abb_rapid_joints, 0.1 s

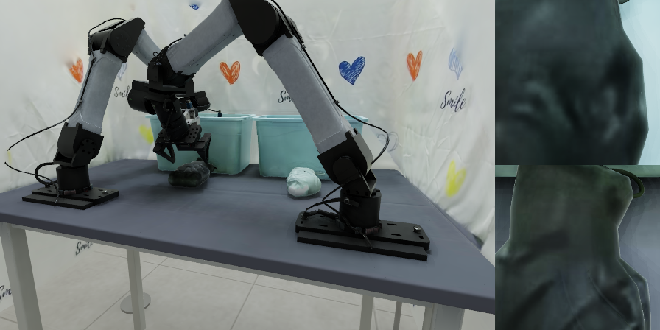R joints 78 123 96 -53 34 69, 184 110 71, 57 3 -82, 10 -99 3, 94. L joints -12 114 81 -48 22 71, 381 161 48, 7 -40 -91, -100 -9 -3, 80. Camera -478 -276 214, 93 31 -21, 32 -95 0
T_ROB_R: MoveAbsJ [78.0,123.4,96.5,-52.8,33.6,68.7], vmax, fine, tool0;
T_ROB_R: g_MoveTo 94.2;
T_ROB_L: MoveAbsJ [-12.4,114.3,81.3,-47.5,22.2,70.5], vmax, fine, tool0;
T_ROB_L: g_MoveTo 80.1;

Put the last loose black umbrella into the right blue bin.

T_ROB_R: MoveAbsJ [76.7,124.6,93.9,-47.4,32.7,66.4], vmax, fine, tool0;
T_ROB_R: g_MoveTo 94.6;
T_ROB_L: MoveAbsJ [-12.6,110.2,87.9,-55.5,22.1,70.4], vmax, fine, tool0;
T_ROB_L: g_MoveTo 81.3;
